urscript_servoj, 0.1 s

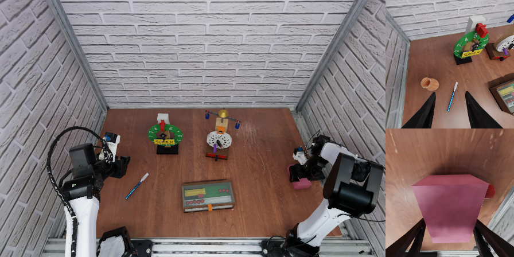R joints -25 104 65 -52 -1 -29, 280 -434 35, -2 1 -100, 7 -100 -1, 81. L joints 18 49 50 -43 23 19, 271 320 239, 76 -16 -63, -20 -98 1, 52. Camera -108 50 896, 62 0 -79, 0 -100 0
servoj([-0.4286, 1.8195, 1.1359, -0.9074, -0.0133, -0.5055]) # right
rq_move(36) # right
servoj([0.3100, 0.8541, 0.8708, -0.7536, 0.4009, 0.3269]) # left
rq_move(114) # left

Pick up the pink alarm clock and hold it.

servoj([-0.4307, 1.8242, 1.1286, -0.8694, -0.0173, -0.5073]) # right
rq_move(113) # left
